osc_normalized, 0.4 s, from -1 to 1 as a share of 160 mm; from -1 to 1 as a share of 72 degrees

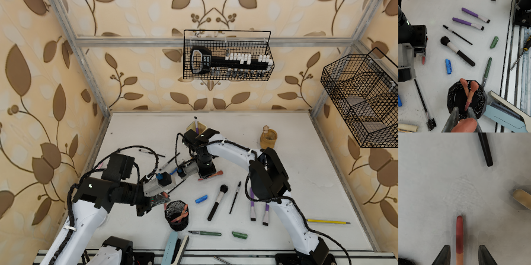R 336 36 32, 3 2 -100, 93 37 3, 30. L 148 158 205, 18 -72 -67, -97 -25 1, 11. Camera -141 44 857, 66 1 -75, 1 -100 -1

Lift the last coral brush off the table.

[-0.021, -0.031, -0.094, -0.010, 0.010, -0.001, 0.36, -0.019, -0.164, -0.019, -0.007, -0.020, -0.058, 1.00]
